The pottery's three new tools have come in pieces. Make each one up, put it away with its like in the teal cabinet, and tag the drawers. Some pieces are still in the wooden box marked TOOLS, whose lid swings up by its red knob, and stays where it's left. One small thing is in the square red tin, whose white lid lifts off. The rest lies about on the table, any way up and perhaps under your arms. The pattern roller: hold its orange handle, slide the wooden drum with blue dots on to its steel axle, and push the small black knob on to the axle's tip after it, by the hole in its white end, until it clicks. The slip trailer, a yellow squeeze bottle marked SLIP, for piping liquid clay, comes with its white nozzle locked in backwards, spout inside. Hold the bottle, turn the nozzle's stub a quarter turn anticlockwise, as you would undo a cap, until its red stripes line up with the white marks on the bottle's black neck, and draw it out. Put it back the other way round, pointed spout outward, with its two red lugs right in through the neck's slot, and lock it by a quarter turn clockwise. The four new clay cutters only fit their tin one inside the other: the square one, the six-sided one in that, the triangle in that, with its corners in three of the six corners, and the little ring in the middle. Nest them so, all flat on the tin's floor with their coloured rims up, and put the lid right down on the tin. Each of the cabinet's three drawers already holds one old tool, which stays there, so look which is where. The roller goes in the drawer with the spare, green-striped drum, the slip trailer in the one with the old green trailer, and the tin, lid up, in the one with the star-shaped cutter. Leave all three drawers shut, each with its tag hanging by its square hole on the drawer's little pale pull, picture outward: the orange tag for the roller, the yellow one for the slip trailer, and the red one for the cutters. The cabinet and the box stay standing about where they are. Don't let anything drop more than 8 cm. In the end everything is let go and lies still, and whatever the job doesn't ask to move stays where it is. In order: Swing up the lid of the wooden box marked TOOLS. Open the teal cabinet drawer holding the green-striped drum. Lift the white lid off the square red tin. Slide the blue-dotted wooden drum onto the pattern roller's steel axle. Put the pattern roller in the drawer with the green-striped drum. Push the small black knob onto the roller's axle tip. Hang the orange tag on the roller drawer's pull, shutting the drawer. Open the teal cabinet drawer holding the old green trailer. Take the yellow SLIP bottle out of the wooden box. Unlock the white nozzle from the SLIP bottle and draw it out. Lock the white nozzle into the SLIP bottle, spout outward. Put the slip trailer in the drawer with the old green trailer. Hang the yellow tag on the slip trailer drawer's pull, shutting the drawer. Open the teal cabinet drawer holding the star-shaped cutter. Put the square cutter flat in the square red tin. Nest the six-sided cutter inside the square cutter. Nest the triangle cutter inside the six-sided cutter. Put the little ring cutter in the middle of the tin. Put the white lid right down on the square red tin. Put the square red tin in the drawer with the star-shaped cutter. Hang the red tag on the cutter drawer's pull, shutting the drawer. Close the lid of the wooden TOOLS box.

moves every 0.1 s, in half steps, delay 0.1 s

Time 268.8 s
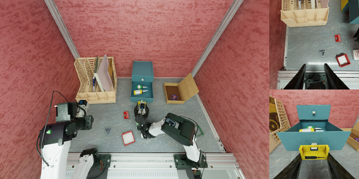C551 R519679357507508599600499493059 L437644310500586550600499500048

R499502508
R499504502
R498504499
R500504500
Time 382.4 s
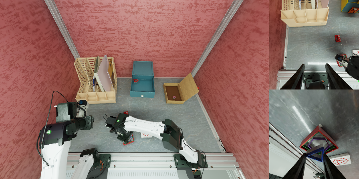C551 R492691295508599490545505589040 L437644310501586551600499501055

hold
R499500502
R499502504
R498504506
R497506508
R497506509
R497504509
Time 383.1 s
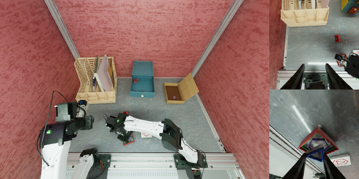C551 R493692296508599490545505589040 L437644310500586551600499501055

R495502509
R493500506
R493498506
R491496507
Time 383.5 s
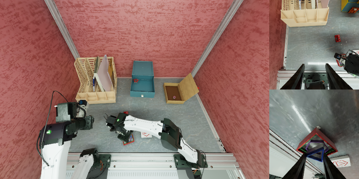C551 R493694297509599490545505589040 L437644310500586551600499501055

R488496509
R488494509
R491496507
R492496505
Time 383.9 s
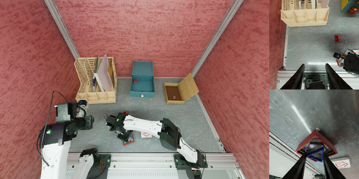C551 R492694298509599490545505589040 L437644310500586551600499501055

R494496504
R492496504
R492498504
R493502502
R496506501
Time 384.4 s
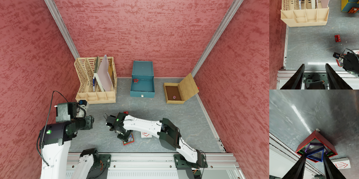C551 R492695298509599490545505589040 L437644310500586551600499501055

R498508499
R501508498
hold
hold
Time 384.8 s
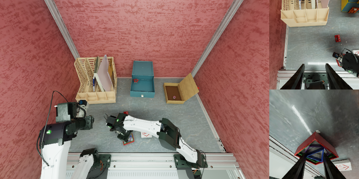C551 R492696298508599490545505589040 L437644310500586551600499501055

hold
hold
hold
R500496500
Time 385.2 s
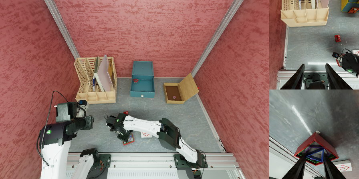C551 R492697298508599490545505589040 L437644310500586551600499501055

R500496500
R500496500
R500496500
R500496500
R500496500
R500496500
R500496500500500500514
R500496500500500500510
R500496500500500500509
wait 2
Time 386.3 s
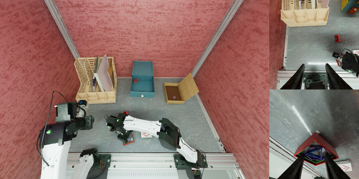C551 R492697298508599490545505589050 L437644310500586551600499501055

R500496500
R505484498499500497500
R508474496499500496500
R508460496
R504450499
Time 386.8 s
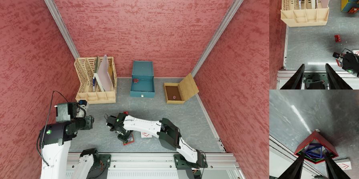C551 R492695298509599490545505589050 L437644310500586551600499501055

R506440500500502500500
R509432499501502503500
R509446499
R507460498
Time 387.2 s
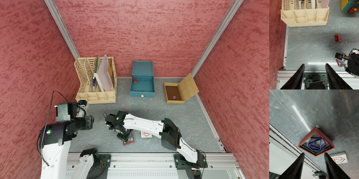C551 R493689298509599490545505589050 L437644310500586551600499501055

R503474499
R501482498
R500484500
R499484502
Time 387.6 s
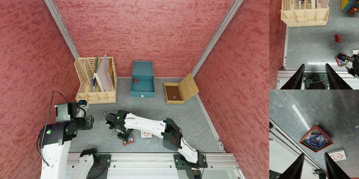C551 R493687297509599490545505589050 L437644310500586551600499501055

R497486501
R497488501
R498490499
R500494500
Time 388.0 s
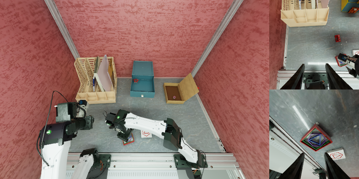C551 R493685297508599490545505589050 L437644310500586551600499501055

hold
hold
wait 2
R511502523507510511494
R521502546513520524494
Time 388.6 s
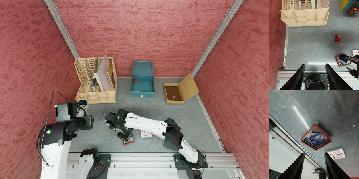C551 R493684297508599490546505589049 L437644310500586551600499501055

R545500557514526526500
R546496566518528528500
R546500561516526525500
R528510544513518517500
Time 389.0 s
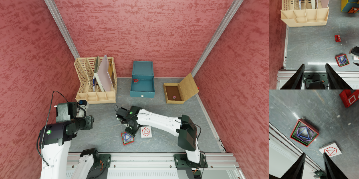C551 R503683303499600494555506583045 L437644310500586551600499501055

R534512540512518515500
R542514541512518515500
R561512544512520513500
R547506541512518513500
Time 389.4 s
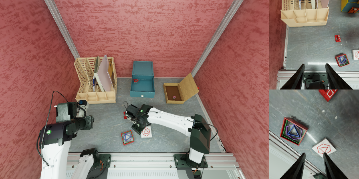C551 R514683309492600499565506576045 L437644310500586551600499501055

R542504543514518514500
R548510543513518511500
R563512544513520511500
R545510540512516509500
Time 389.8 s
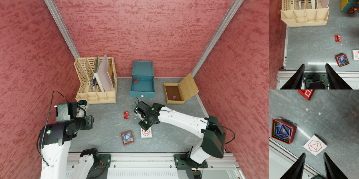C551 R524682314487599505573506569045 L437644310500586551600499501055

R545508540514516509500
R548510543516516510500
R565514543514518507500
R549510539512514507500
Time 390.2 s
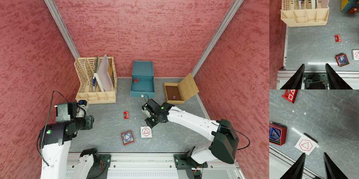C551 R534681319484598512580506560045 L437644310500586551600499501055

R547508541513512505500
R551512542513514505500
R566514546513516505500
R549512539511512504500
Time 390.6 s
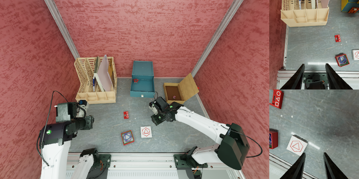C551 R544681325483597518586505550045 L437644310500586551600499501055

R544510542508512501500
R544512548506512500500
R558514555503518497500
R565514566501522496500
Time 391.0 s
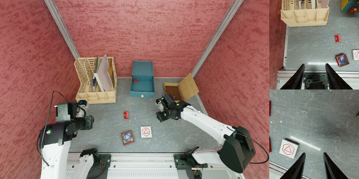C551 R554680331485596523591505540045 L437644310500586551600499501055

R557514570499520496500
R554512573498520495500
R557512572496520494500
R557514570494520493500
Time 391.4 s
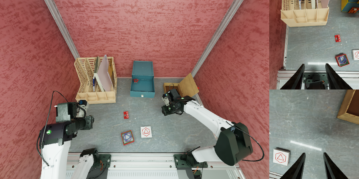C551 R565680341489596525597504525045 L437644310500586551600499501055

R560516569494520493500
R561518567492522493500
R561518565492522493500
R559520564489522494500
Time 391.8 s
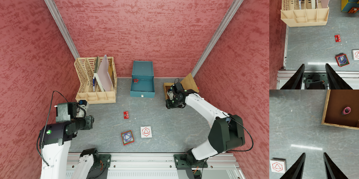C551 R575679352495597525599502511045 L437644310500586551600499501055

R560520563489524494500
R562522563489526496500
R562524559489526496500
R558524562491524497500
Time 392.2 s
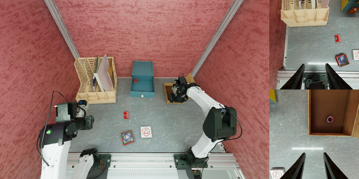C551 R584678363499597523600501498045 L437644310500586551600499501055

R553526560493522495500
R545526557493518495500
R538528548492516497500
R527530536494512498500
